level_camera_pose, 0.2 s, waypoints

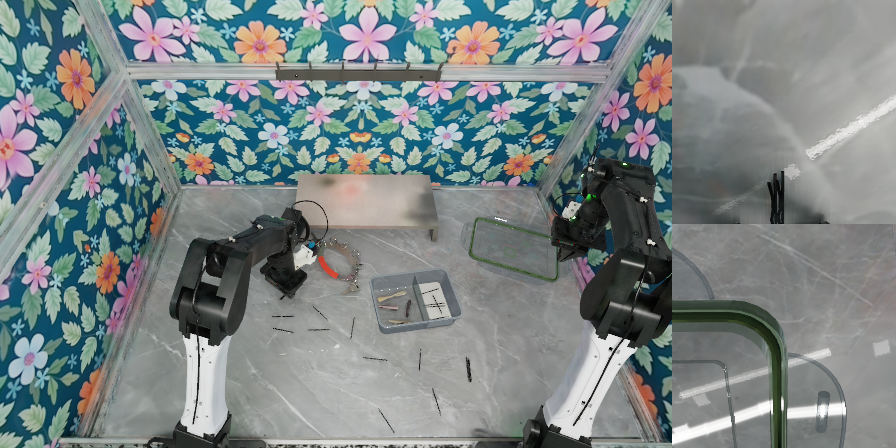R 512 731 499, -1 100 -3, 94 0 -34, 1. L -123 873 490, -1 100 -1, 78 0 -62, 31. Camera 886, 0 78 63, 100 0 0
R628683375499600497594500466001 L469718372499600499578500438031

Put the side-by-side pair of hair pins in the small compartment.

R628683375499600498594500466000 L469719373499600498578500438033
